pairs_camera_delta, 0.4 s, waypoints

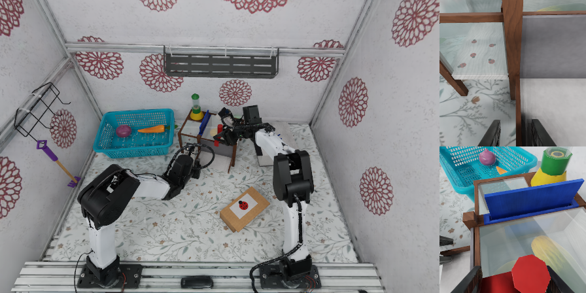R -1 -59 985, -78 2 63, 46 -66 59, 58. L -111 61 991, 23 -39 89, 96 22 -15, 30. Camera 881, 2 -64 -77

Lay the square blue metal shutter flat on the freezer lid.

R: position x=+15 y=-7 z=-4 rotation rx=+0.9 ry=+2.3 rz=+1.2 grip=+2 | L: position x=+6 y=-7 z=+6 rotation rx=+1.3 ry=+0.7 rz=-0.2 grip=-30
